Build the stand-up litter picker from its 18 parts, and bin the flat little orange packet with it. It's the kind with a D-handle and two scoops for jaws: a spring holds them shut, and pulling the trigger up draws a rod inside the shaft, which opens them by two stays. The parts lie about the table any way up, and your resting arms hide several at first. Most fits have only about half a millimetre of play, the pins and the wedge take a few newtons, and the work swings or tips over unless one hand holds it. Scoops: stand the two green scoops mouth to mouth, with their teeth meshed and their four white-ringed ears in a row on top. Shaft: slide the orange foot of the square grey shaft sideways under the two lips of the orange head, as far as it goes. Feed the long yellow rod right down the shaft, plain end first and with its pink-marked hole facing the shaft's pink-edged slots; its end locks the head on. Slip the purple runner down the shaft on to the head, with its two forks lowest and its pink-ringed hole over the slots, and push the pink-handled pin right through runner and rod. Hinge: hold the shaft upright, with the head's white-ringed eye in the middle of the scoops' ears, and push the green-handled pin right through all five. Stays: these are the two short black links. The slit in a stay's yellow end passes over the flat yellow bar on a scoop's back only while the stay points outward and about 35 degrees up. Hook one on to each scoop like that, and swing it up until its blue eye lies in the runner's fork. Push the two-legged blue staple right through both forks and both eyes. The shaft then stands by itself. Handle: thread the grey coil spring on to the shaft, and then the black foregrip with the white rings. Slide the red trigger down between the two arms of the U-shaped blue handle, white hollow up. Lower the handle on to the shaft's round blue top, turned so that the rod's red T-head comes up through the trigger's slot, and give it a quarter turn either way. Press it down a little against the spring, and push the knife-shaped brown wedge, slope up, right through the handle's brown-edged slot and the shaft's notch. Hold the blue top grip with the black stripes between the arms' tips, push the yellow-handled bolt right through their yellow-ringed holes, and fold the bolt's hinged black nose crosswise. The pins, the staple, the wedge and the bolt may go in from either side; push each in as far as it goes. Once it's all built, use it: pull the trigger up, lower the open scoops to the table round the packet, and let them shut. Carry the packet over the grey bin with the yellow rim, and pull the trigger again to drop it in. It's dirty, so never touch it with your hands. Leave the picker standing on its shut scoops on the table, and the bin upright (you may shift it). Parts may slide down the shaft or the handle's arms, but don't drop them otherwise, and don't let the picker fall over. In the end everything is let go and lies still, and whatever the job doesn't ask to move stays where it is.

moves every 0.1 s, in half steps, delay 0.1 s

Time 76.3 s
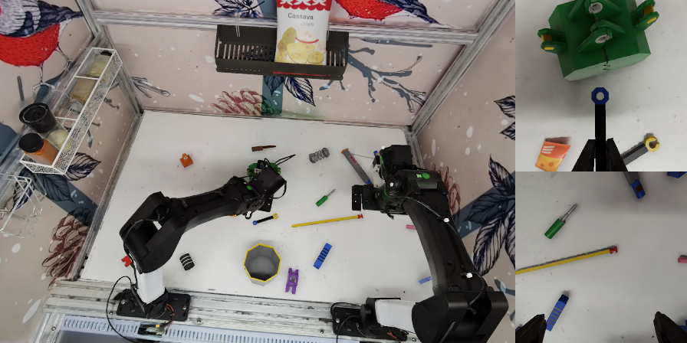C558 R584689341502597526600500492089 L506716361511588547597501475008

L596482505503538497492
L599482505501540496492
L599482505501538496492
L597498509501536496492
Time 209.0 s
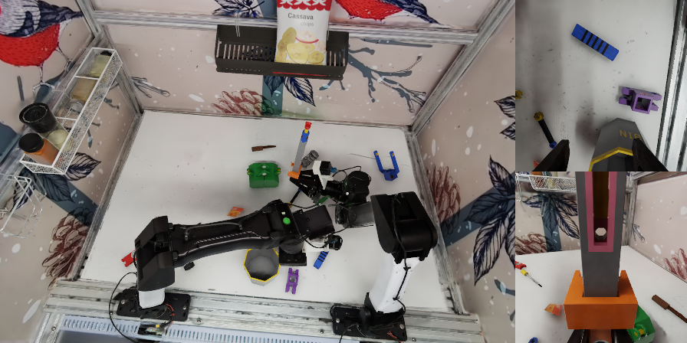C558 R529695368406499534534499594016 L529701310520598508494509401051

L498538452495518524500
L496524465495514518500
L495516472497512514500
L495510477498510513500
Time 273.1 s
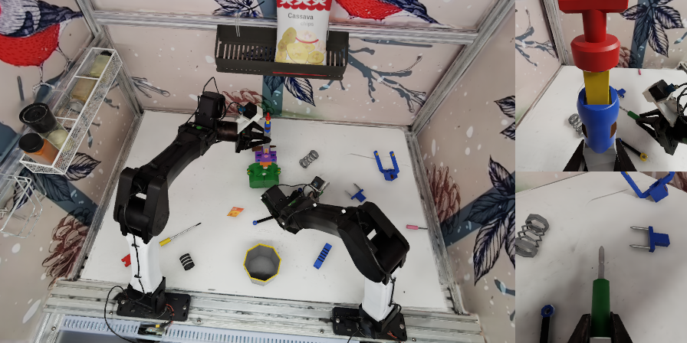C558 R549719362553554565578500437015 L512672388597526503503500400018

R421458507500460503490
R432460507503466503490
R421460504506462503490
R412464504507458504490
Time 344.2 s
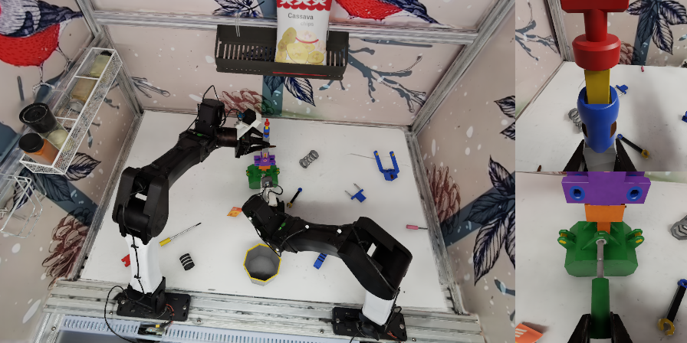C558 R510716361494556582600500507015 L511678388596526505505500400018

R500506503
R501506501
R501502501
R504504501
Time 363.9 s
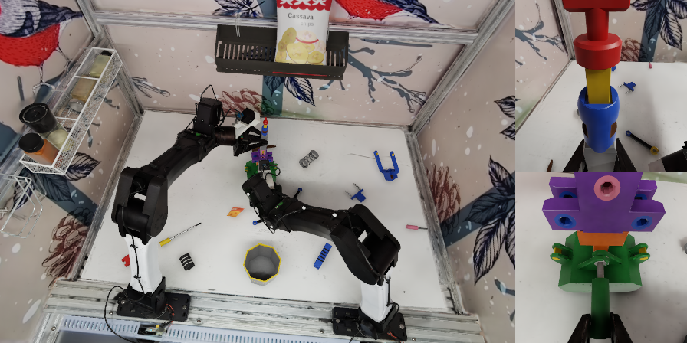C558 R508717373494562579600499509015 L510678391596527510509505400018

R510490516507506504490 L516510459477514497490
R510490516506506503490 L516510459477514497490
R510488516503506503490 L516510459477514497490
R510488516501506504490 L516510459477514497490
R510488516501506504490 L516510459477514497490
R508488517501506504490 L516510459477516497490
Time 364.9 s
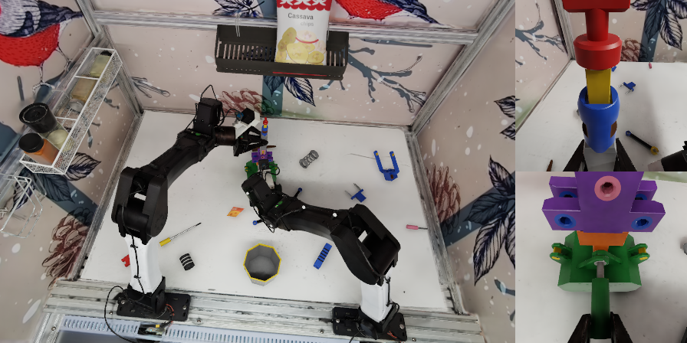C558 R509717373494563578600498509015 L510678391596527510509504400018

R508490517504506507490 L516510459477514497490
R508490517504506507490 L516508459477514497490
R508490517504506507490 L516508459477514497490
R508490517506506506490 L516510459477514497490
R508488517506506506490 L516510459477514497490
R508490517506506506490 L516510459477516497490
R508490517504506507490 L516510459477514497490
R500500500500500500490 L500500500500500500490
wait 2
L501502496
R504498507497504503490 L506504483487508498490
R508496511493506504490 L510506473480512497490
R510494516491506505490 L512506466475516497490
R510496516494506506490 L513506468476516495490
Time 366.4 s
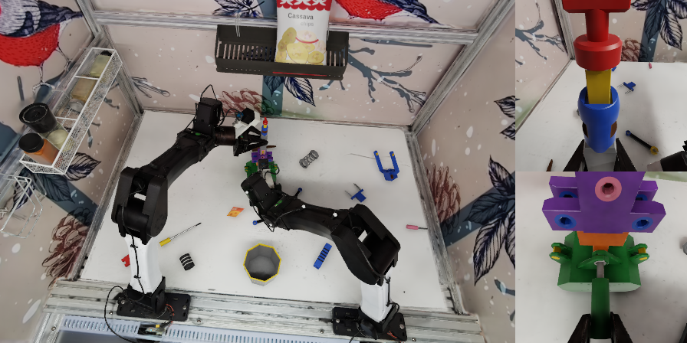C558 R508716373495564576600497509015 L509678391596527510509504400018

R511498517494508506490 L515508466476516495490
R512500516494508506490 L518510464476518495490
R512500516494508506490 L519510462476518495490
R514498517496508507490 L521508461476518495490
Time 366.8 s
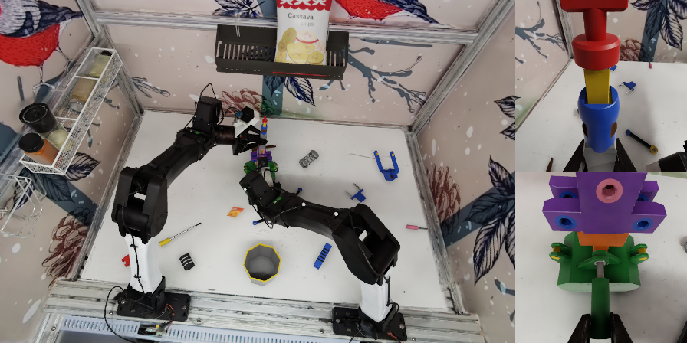C558 R508715373495566575600497509015 L509677391596528510509503400018

R514500517497508506490 L519510459477518494490
R515500519500508506490 L519510459477518494490
R515500519501508507490 L518510461477518494490
R514502517504508507490 L516510459477518494490
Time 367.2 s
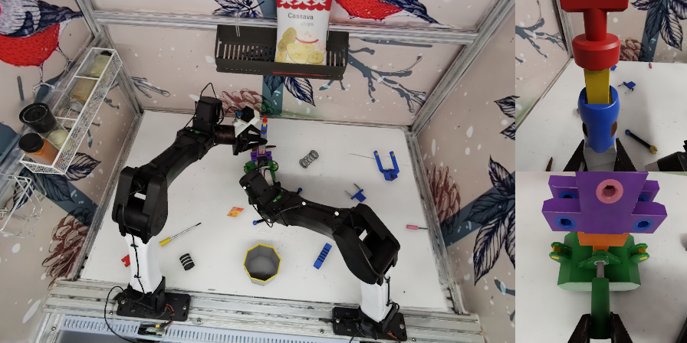C558 R508715373495567574600498510015 L509677391595528510509503400018

R514502517506508506490 L515510461477518494490
R514504517508508506490 L512510461477518494490
R514504517511508506490 L512510461477518494490
R514506517514508506490 L512510461477518494490
R515506516514508506490 L516510459477518494490
R515506516515508505490 L518508461476518495490
R517504514514508503490 L519508459476518495490
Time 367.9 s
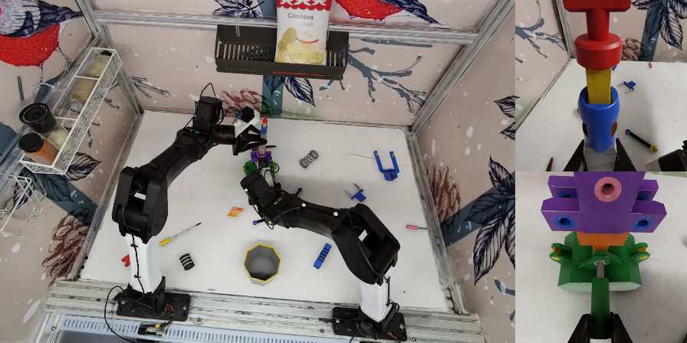C558 R508716373493564576600500509015 L509678391595528509509503400018

R517502514513508502490 L522508459476518495490
R517502512511508500490 L521510461475518494490
R517502512511508500490 L521510461475518494490
R517502512508508500490 L519510459475518494490
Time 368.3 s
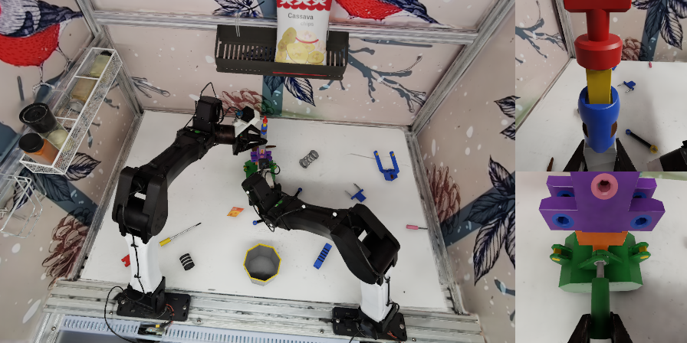C558 R508716374492562578600501509015 L509677391595528509509503400018

R517500512506508500490 L518510461475518494490
R517498512503508500490 L516510459475518494490
R517498512501508499490 L516510459475516494490
R517496512499508499490 L516510459475518494490
R517496512496508499490 L518510461475518494490
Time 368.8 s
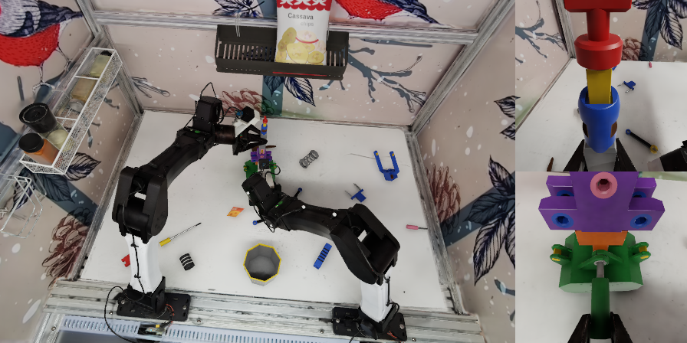C558 R508717374492562578600501509015 L509677391595528509509503400018

R517496512497508500490 L518510461475518494490
R515496513499508501490 L518510461475518494490
R515498513501508501490 L518510461475518494490
R515498513501508501490 L518510461476516492490
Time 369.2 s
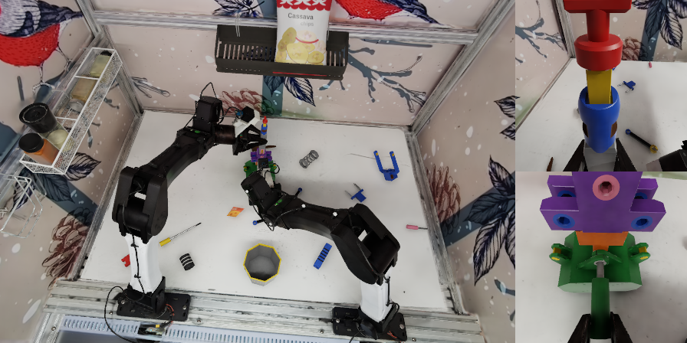C558 R508716374493564577600499510015 L509677391595528509509503400018

R515498513501508501490 L518510461476518492490
R515498513501508501490 L518510461476518492490
R515498513501508501490 L518510461477518494490
R515498513501508501490 L518510461476518495490
R515498513501508501490 L518510461476518492490
R515498513501508501490 L518510461476518492490
R515498513501508501490 L518510461476516492490
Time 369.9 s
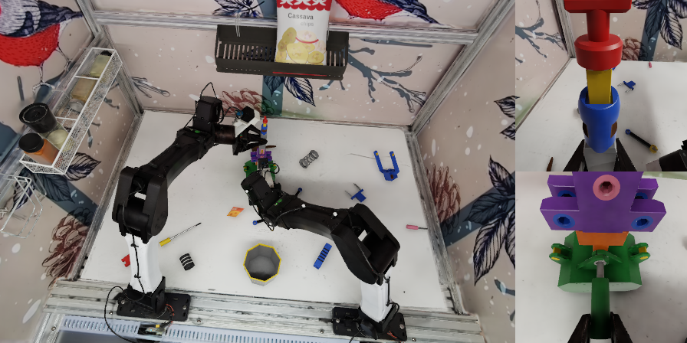C558 R508716374493564577600499510015 L509677391595528509509503400018

R515498513501508501490 L518510461476516492490
R515498513501508501490 L518510461476516492490
R500500500500500500490 L500500500500500500490
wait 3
R508498506496504501490 L507504482486510497490
R514498509490506501490 L513506471476518495490
R515498510490508501490 L515504469475518494490
R515498510490508501490 L515506469475518494490
R515502510490508501490 L513508465476518492490
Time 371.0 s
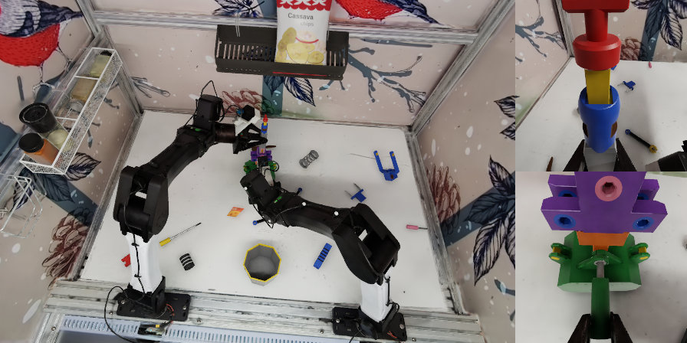C558 R508715374494567574600499509015 L509677392595529509509502400018

R515502510491506503490 L515508464476518492490
R515502513491506503490 L518506464476520492490
R515502513494506503490 L518506464476520492490
R515502513497508503490 L516506462478520491490
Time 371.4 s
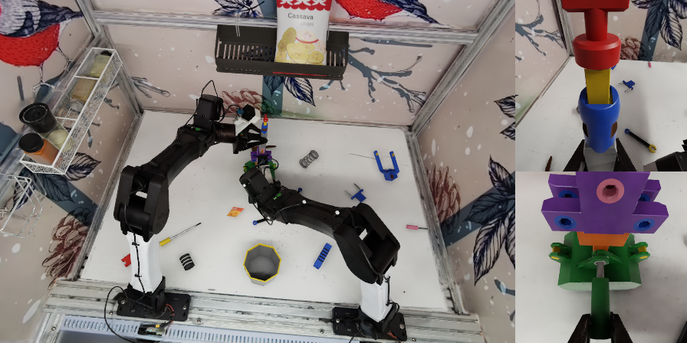C558 R508715373494570572600499510015 L509677392595530508509500400018

R515504513503508503490 L512506461478520491490
R515506513506508503490 L509506461478518491490
R515508513508508503490 L508506462478520491490
R515508513511508503490 L506506461478520491490
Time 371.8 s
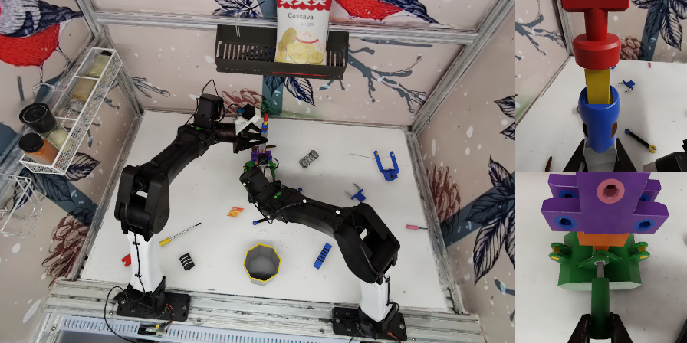C558 R508715373494569572600499510015 L509677392595530508509500400018

R517510512514508503490 L506506461478520491490
R517510512518508502490 L506506461478518491490
R517510509518508502490 L511506459476520490490
R520508509520508500490 L514504459476520490490
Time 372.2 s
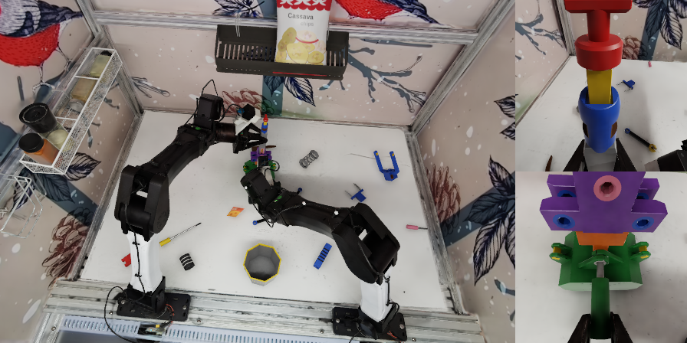C558 R507716374492565575600501509015 L509678392595530508509501400018

R518506507517508498490 L516504459476520490490
R518506507514508497490 L518504461476520490490
R517504506511506497490 L516506468482516493490
R511502503510504499490 L510504479487512493490
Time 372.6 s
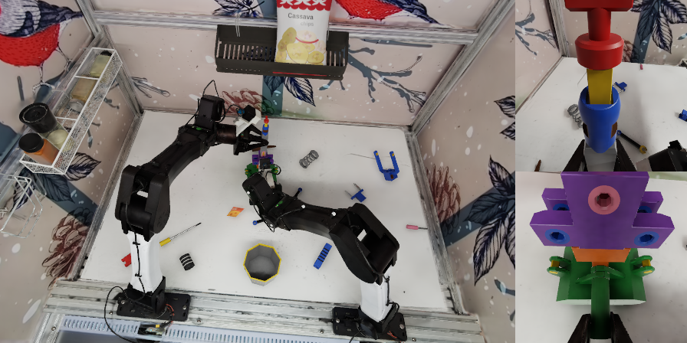C558 R508717374493561579600501508015 L510678390596529504505496400018

R511502503507504499490 L510506479486512494490
R511500503504504499490 L507506479486510494490
R510498502500504497490 L506506480486510494490
R510496502496504499490 L503506480486510494490
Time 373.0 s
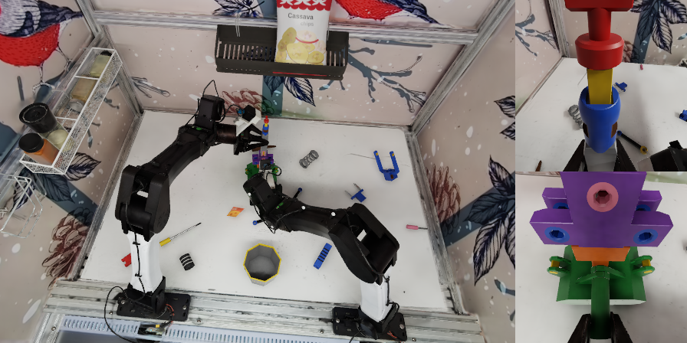C558 R509717375493560580600501508015 L510677390596528504505497400018

R510496502492504497490 L505508479486510494490
R507494502486504497490 L506508480486510494490
R507496502487502498490 L506508480485510495490
R507498502490502498490 L505508482485510495490
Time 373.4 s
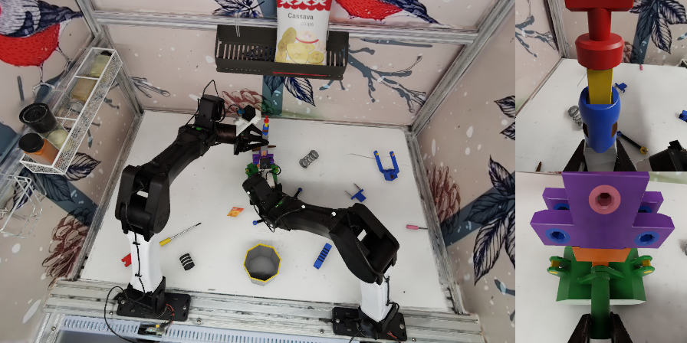C558 R509716375495562578600499507015 L510677390596528503504497400018

R507500502493502501490 L505510482485508495490
R506498503494502503490 L503506483486508497490
R504496504496502504490 L503504483486506497490
R504496504496502504490 L503504483486506497490
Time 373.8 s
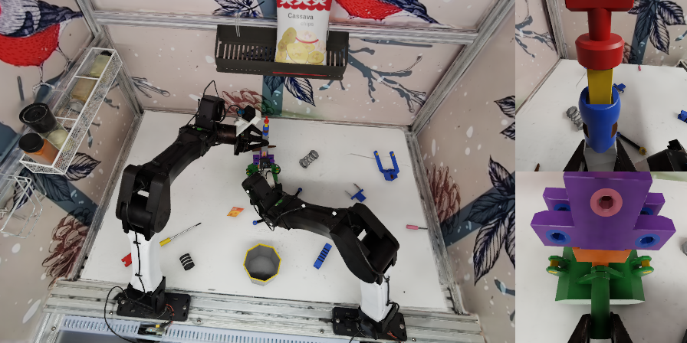C558 R509717374495563578600498507015 L510678390596527502503496400018

R504496504496502504490 L503504483487506498490
R504496504496502504490 L503504483487506498490
R504496504496502504490 L503504483487506498490
R504496504496502504490 L503504483487506498490
R504496504496502504490 L503504483487506498490
R504496504496502504490 L503504483487506498490
R504496504496502504490 L503504483487506498490
R503498503497502503490 L502504484492504497490
R501498501499500501490 L500502489494502497490
R501498501499500501515 L500502492500500497490
R500498503500500503515 L499500493503496500490
R499498501500500503513 L496498496507494502490
R494502494 L491498525525482506490
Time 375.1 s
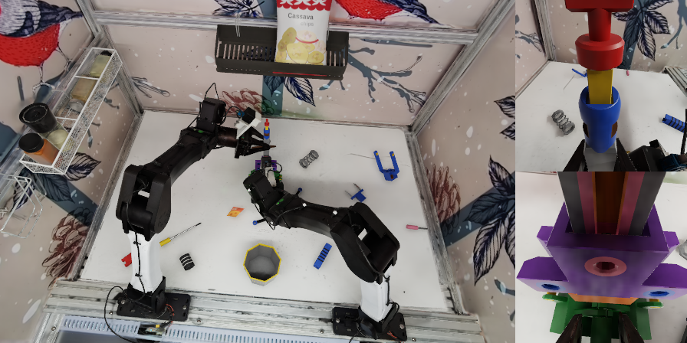C558 R511716376497562579600499505029 L512678385597523494497488401018

R493504490494496500500 L487498535528480506490
R492504491 L488500534527480508490
R492504491 L488498534527480508490
R492504491 L489498535525480509490
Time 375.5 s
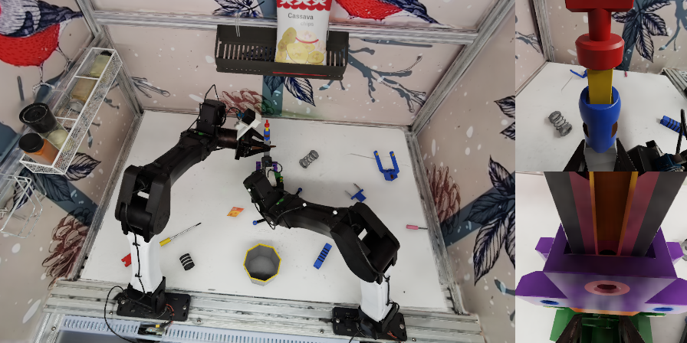C558 R511716376497562579600499505029 L512678384597522495497488401018

R493504493 L489500535525480509490
R494502494 L489498535525480509490
R496502496 L489500535525482509490
R497502497 L491500537524482508490
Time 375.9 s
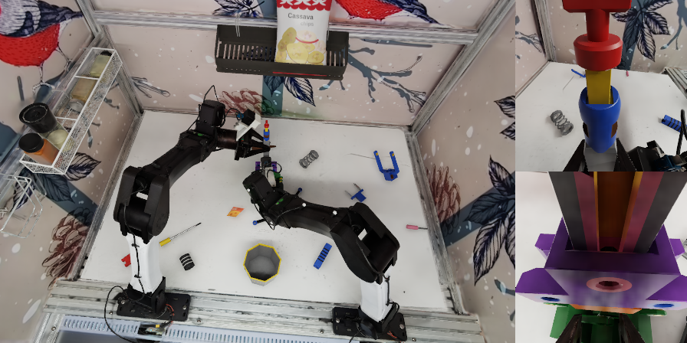C558 R510717375496563578600499506029 L511678384597523497499490400018

L494500537520484506490
L492500535517484506490
R501496501 L492500535517486506490
R503496503 L492500535515486505490
